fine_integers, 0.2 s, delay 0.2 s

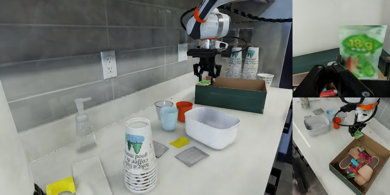R 610 -264 133, -3 0 -100, 99 16 -3, 57. Camera 84 534 373, 75 -58 -32, -62 -79 -4
60969,-26415,13270,-20184,-23749,324,5717

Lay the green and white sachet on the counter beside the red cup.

57674,-17470,6413,-22961,-21350,-2,4656
